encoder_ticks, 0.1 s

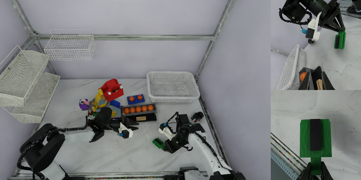R joints 4 63 39 -65 -24 -26, 152 -222 80, 0 41 -91, 51 -78 -36, 16. L joints -40 96 43 35 45 64, 246 -63 161, 4 -97 -22, -63 15 -76, 19. Camera -120 -41 891, 65 -2 -76, -2 -100 1
2094,2766,2496,1313,1770,1754,16,1590,3143,2541,2442,2563,2781,19

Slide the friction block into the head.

2096,2760,2503,1310,1736,1744,0,1569,3223,2512,2609,2599,2817,19
